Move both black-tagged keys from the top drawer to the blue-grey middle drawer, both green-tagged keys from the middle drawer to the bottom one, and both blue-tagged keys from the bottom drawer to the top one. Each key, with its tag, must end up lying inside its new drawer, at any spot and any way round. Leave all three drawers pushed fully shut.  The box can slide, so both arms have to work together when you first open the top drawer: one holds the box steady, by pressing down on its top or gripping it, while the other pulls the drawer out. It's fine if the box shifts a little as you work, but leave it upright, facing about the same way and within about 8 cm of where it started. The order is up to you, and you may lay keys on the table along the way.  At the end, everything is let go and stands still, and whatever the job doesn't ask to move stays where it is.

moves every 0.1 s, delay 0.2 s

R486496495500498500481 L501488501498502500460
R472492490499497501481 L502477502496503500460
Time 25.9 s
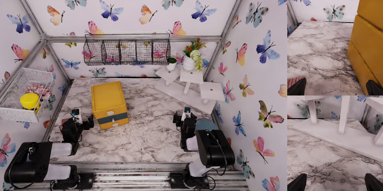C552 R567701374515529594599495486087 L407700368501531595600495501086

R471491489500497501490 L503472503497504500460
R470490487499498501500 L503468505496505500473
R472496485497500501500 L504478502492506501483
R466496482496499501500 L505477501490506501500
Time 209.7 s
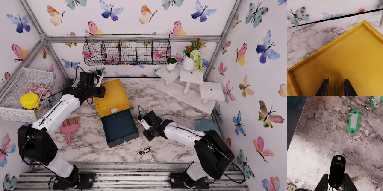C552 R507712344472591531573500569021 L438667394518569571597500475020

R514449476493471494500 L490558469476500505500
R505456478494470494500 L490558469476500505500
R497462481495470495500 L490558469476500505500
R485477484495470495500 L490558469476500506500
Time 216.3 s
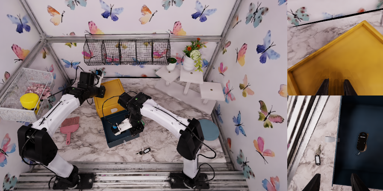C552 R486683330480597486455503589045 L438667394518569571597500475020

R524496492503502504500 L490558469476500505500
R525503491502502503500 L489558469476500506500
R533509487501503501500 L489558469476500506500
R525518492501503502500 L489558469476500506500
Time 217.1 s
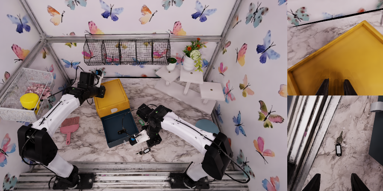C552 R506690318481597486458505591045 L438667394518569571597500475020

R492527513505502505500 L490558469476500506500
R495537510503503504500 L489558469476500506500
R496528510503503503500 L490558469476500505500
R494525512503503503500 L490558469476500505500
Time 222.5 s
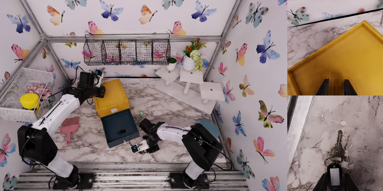C552 R505724321476597490461500592024 L438667394518569571597500475020

R504502495499499499495 L490558469476500505500
R504502495499500499495 L490558469476500505500
R504502495499500499495 L490558469476500506500
R504484496499499499508 L489558469476500506500
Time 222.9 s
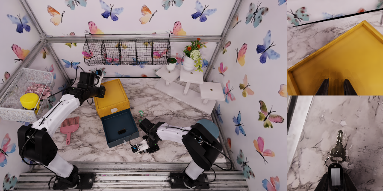C552 R505724321476597490461500592021 L438667394518569571597500475020

R503466496 L490558469476500505500
R502443497 L490558469476500505500
R499426500 L490558469476500505500
R501422498 L490558469476500506500
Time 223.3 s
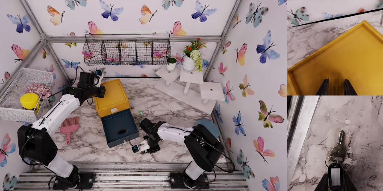C552 R506720320477597489461501592021 L438667394518569571597500475020

R507425492497498497500 L489558469476500506500
R502433495496497496500 L490558469476500506500
R495437499496497496500 L490558469476500505500
R484459507497497497500 L490558469476500505500
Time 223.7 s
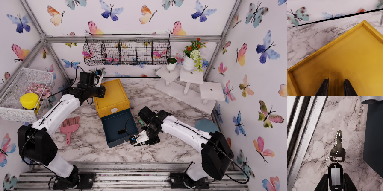C552 R503695323473596493461496592021 L438667394518569571597500475020

R476482511497497497500 L490558469476500505500
R472499512497497497500 L490558469476500506500
R479501508498497498500 L489558469476500506500
R475497513500498501500 L490558469476500506500
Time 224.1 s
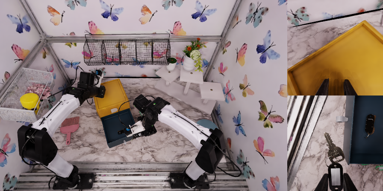C552 R497681329473596492459496591021 L438667394518569571597500475020

R470494517502498503500 L490558469476500505500
R462495522502498503500 L490558469476500505500
R469498515501498502500 L490558469476500505500
R469499514501498502500 L490558469476500506500
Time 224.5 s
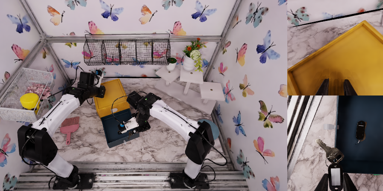C552 R489682334474596492458496591021 L438667394518569571597500475020

R468498516502498503500 L490558469476500506500
R460497521502498504500 L490558469476500505500
R469499515501498502500 L490558469476500505500
R471509510 L490558469476500505500
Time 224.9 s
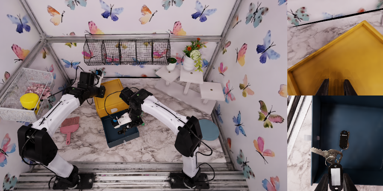C552 R480682341471596493457493590021 L438667394518569571597500475020

R472517507498498498500 L490558469476500506500
R467523509498498498500 L489558469476500506500
R473529505497499497500 L490558469476500506500
R483530498497500496500 L490558469476500505500
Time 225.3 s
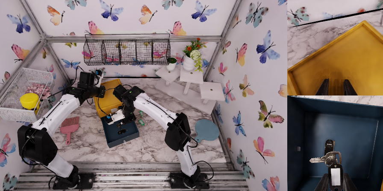C552 R470685347471595493455492589021 L438667394518569571597500475020

R489525495497500496500 L490558469476500505500
R490521496498500497500 L490558469476500505500
R490521496498500497500 L489558469476500506500
R492516497 L490558469476500506500
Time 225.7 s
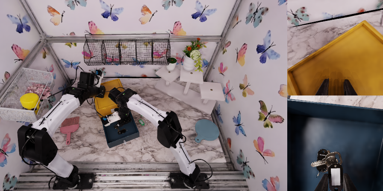C552 R466693348474596490454497589021 L438667394518569571597500475020

R492513497 L490558469476500506500
R492512497 L490558469476500505500
R493514497500500498500 L490558469476500505500
R493515496 L490558469476500505500
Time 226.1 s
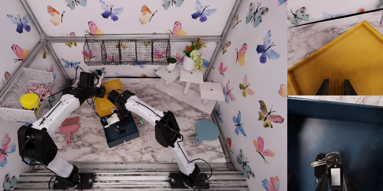C552 R465697347476596488454499589021 L438667394518569571597500475020

R493515497499500498500 L490558469476500506500
R494516497 L490558469476500506500
R495514497 L490558469476500505500
R495511497 L490558469476500505500
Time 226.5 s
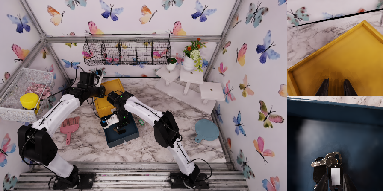C552 R464699347477596488454500589021 L438667394518569571597500475020

R495509497 L490558469476500505500
R495508497 L489558469476500506500
R496508497 L489558469476500506500
R496508497 L489558469476500506500
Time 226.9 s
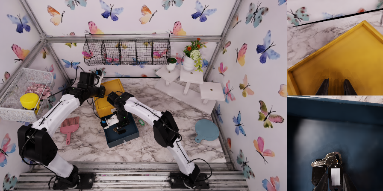C552 R464700347477596488454500589021 L438667394518569571597500475020

R496508497 L490558469476500505500
R496508497 L490558469476500505500
R496508497 L490558469476500505500
R496508497 L490558469476500506500
R496507497 L490558469476500506500
R497504498 L490558469476500506500
L490558469476500505500
L490558469476500505500
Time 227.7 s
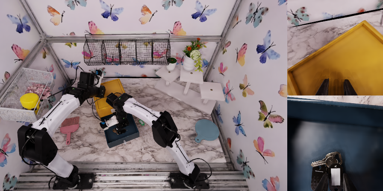C552 R463702346478597487454502589021 L438667394518569571597500475020

L490558469476500505500
L490558469476500506500
R501499501500500499537 L489558469476500506500
R501498501500500499537 L490558469476500506500
R501483501502500501519 L490558469476500505500
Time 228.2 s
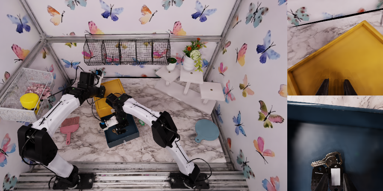C552 R463702346478597487454502589029 L438667394518569571597500475020

R500467502504500504500 L490558469476500505500
R502450498504505507500 L490558469476500505500
R504437494504509510500 L490558469476500506500
R508438487503515512500 L489558469476500506500
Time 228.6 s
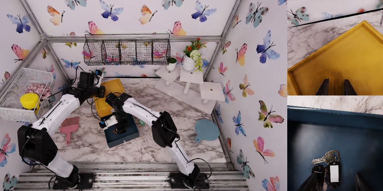C552 R462700347477596488454500589057 L438667394518569571597500475020

R510446481501520513500 L490558469476500505500
R510464477499523513500 L490558469476500505500
R504477480498524514500 L490558469476500505500
R499483484499525515500 L490558469476500506500
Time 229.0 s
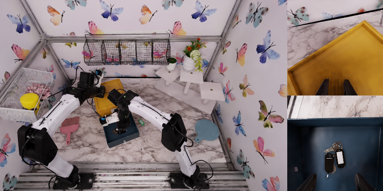C552 R465688344470595493465496594057 L438667394518569571597500475020

R497482487500526516500 L489558469476500506500
R496479488501527517500 L489558469476500506500
R497478490502528518500 L490558469476500505500
R499478490503528517500 L490558469476500505500
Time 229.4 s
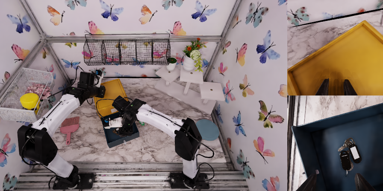C552 R470688335463593497488499599057 L438667394518569571597500475020

R500481490504528516500 L490558469476500505500
R499480493505529517500 L490558469476500505500
R500480495506529517500 L490558469476500506500
R501479496507530517500 L489558469476500506500
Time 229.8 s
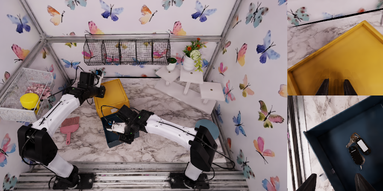C552 R472687328455589507513499599057 L438667394518569571597500475020

R501478497507530517500 L489558469476500506500
R501480498508531517500 L490558469476500505500
R502482499508531517500 L490558469476500505500
R503486500509531517500 L490558469476500505500
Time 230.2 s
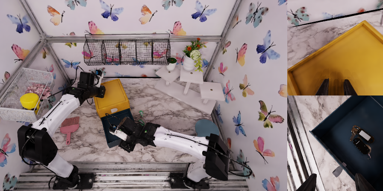C552 R474687320450584522539499592057 L438667394518569571597500475020

R504488502510532517500 L490558469476500506500
R504493504511532517500 L489558469476500506500
R504496506512533517500 L490558469476500506500
R503502511513533517500 L490558469476500505500
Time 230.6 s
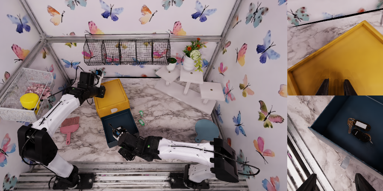C552 R476689315452579539560497580057 L438667394518569571597500475020

R501507514514533517500 L490558469476500505500
R499508520514531515500 L490558469476500505500
R497505523514530514500 L490558469476500505500
R493493530515525515500 L489558469476500506500
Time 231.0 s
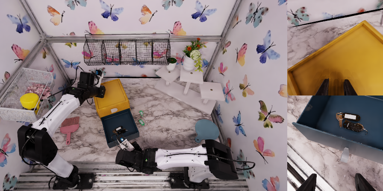C552 R478696313459571557579496562057 L438667394518569571597500475020

R491485534516521515500 L489558469476500506500
R487479537518515516500 L490558469476500506500
R486478540519511515500 L490558469476500505500
R484479547520508514500 L490558469476500505500
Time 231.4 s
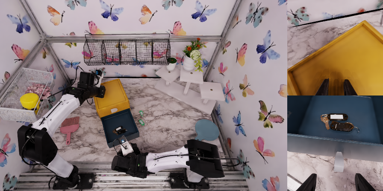C552 R477701319468562571589495545057 L438667394518569571597500475020

R484481551519505511500 L490558469476500505500
R487480540515504509500 L490558469476500506500
R486478540513503508500 L489558469476500506500
R484478541510502507500 L489558469476500506500
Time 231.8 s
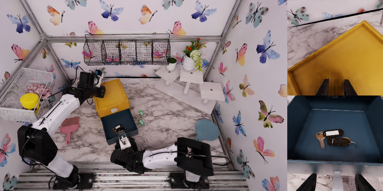C552 R472701330467550580592497539057 L438667394518569571597500475020

R486481536508502506500 L490558469476500505500
R483480540506501506500 L490558469476500505500
R478478541506500507500 L490558469476500505500
R480478535505500507500 L490558469476500506500
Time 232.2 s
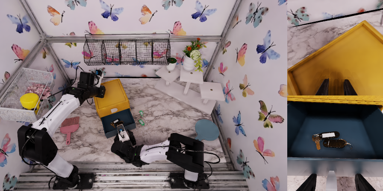C552 R470701339468545584593496537057 L438667394518569571597500475020

R481480537505500506500 L490558469476500506500
R482480535504500505500 L490558469476500505500
R482481536504500505500 L490558469476500505500
R484481534504500505500 L490558469476500505500
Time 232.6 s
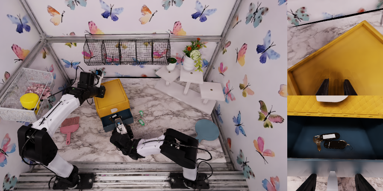C552 R465701350468544584593497537057 L438667394518569571597500475020

R487482528504500505500 L490558469476500506500
R489483524504500505500 L489558469476500506500
R490483522504500505500 L489558469476500506500
R491483520505500505500 L490558469476500505500
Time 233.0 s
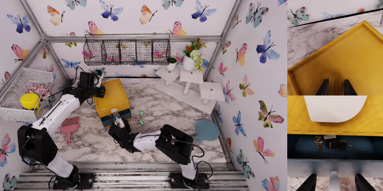C552 R462700357467544584593497538057 L438667394518569571597500475020

R493482517505501505500 L490558469476500505500
R493482516505501505500 L490558469476500505500
R493481517504501505500 L490558469476500505500
R493481519504501505500 L489558469476500506500
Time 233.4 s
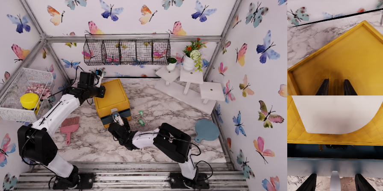C552 R460701360467544584592497538057 L438667394518569571597500475020

R494482519504501504500 L489558469476500506500
R496484516504501504500 L489558469476500506500
R497485513504501503500 L490558469476500505500
R498485511504502503500 L490558469476500505500
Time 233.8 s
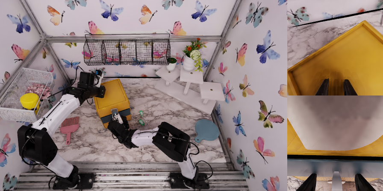C552 R459700363466543584592499539057 L438667394518569571597500475020

R498484511504502503500 L490558469476500505500
R498484511504502503500 L490558469476500506500
R499485511504502503500 L489558469476500506500
R499485510504502503500 L489558469476500506500
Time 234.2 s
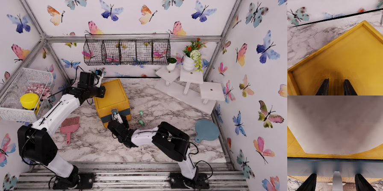C552 R458700363466543583592498539057 L438667394518569571597500475020

R499485510504502503500 L490558469476500505500
R500485510504502503500 L490558469476500505500
R499485510504502503500 L490558469476500505500
R499486510504502503500 L490558469476500506500
R499485510504502503500 L490558469476500506500
R499485510504502503500 L489558469476500505500
R499485510504502503500 L490558469476500505500
R499485510504502503500 L490558469476500505500
R499485510504502503500 L489558469476500506500
R500486510504502503500 L489558469476500506500
R500489508503502503500 L489558469476500506500
R500489508503502503500 L490558469476500505500
R500489508503502503500 L490558469476500505500
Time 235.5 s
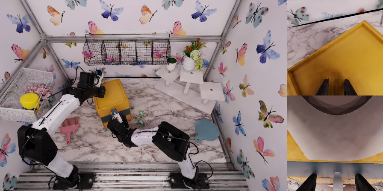C552 R458699364466542584592498539057 L438667394518569571597500475020

R500489508503502503500 L490558469476500505500
R500489508503502503500 L490558469476500506500
R500489508503502503500 L489558469476500506500
R500489508503502503500 L490558469476500505500
R500489507503502503500 L490558469476500505500
R500490506503501503500 L490558469476500505500
R504498493504501504511 L489558469476500506500
R509506481505501504511 L489558469476500506500
R510508478505501504506 L490558469476500506500
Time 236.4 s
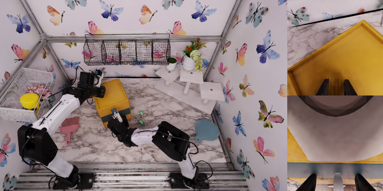C552 R458698365466542584592498539059 L438667394518569571597500476020

R509523480505501503500 L490558469476500505500
R502531482506499504500 L490558469476500505500
R501543484506499503500 L490558468476500505500
R503540485504498500500 L490558469476500506500
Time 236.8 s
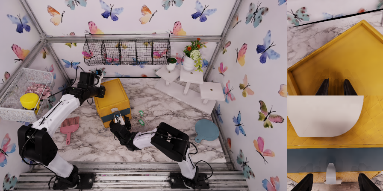C552 R461701363466534588593500536067 L438667394518569571597500476020

R501532488504498501500 L490558469476500506500
R498520492505498503500 L490558469476500505500
R497521493504498502500 L490558468476500505500
R498524493503498500500 L490558468476500505500
